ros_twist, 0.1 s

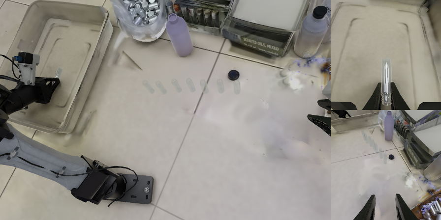R 168 -145 156, 49 71 -51, 82 -57 -1, 33. L 298 563 31, 69 -19 -70, -17 -98 10, 16. Camera -8 -12 696, 30 28 -91, 10 -96 -26

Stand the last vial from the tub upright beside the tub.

right_twist: {linear: {x: 0.000, y: 0.000, z: 0.000}, angular: {x: 0.00, y: 0.00, z: 0.00}}
right_gripper: {position: 0.033}
left_twist: {linear: {x: -0.034, y: -0.150, z: 0.102}, angular: {x: -1.14, y: 0.34, z: 0.88}}
left_gripper: {position: 0.001}
